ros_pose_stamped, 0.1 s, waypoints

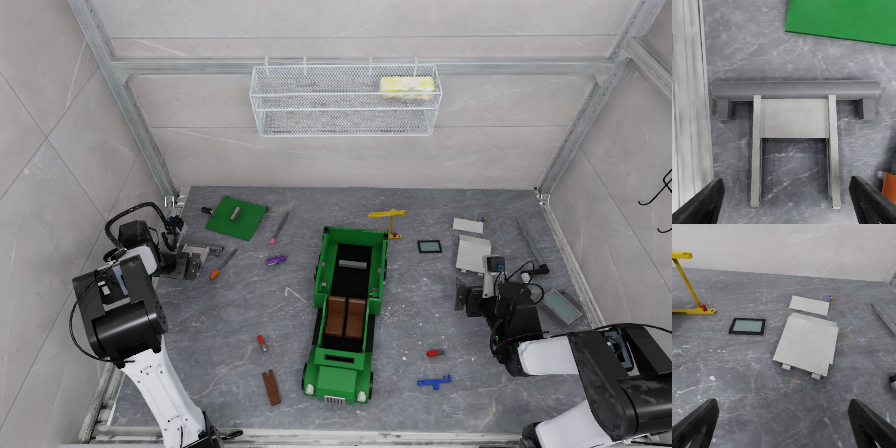R 373 -270 89, 92 3 -40, 5 -100 4, 94. L 462 473 34, 55 -6 -83, -16 -99 -3, 92. Camera -111 65 899, 63 0 -78, 0 -100 0
right_pose: {position: {x: 0.3726, y: -0.2701, z: 0.0887}, orientation: {x: 0.835, y: 0.031, z: 0.549, w: 0.002}}
right_gripper: {position: 0.0936}
left_pose: {position: {x: 0.4621, y: 0.4731, z: 0.0343}, orientation: {x: 0.954, y: -0.079, z: 0.290, w: 0.010}}
left_gripper: {position: 0.0925}

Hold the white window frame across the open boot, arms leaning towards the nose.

right_pose: {position: {x: 0.3726, y: -0.2702, z: 0.0888}, orientation: {x: 0.835, y: 0.031, z: 0.549, w: 0.002}}
left_pose: {position: {x: 0.4631, y: 0.4678, z: 0.0153}, orientation: {x: 0.959, y: -0.082, z: 0.270, w: 0.017}}
left_gripper: {position: 0.0931}
